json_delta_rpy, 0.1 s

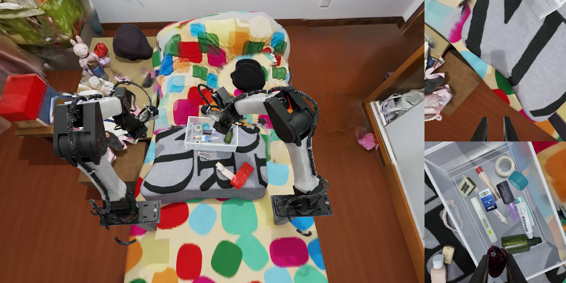R 364 -31 137, 18 26 -95, 86 -51 3, 19. L 326 300 174, 12 -16 -98, -77 -64 1, 16. Camera -174 21 996, 48 -2 -88, -4 -100 0

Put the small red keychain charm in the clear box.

{"right": {"position": {"x": 3.1, "y": 1.4, "z": -11.1}, "rotation": {"roll": -0.8, "pitch": 0.5, "yaw": 3.9}, "grip": 0.08}}
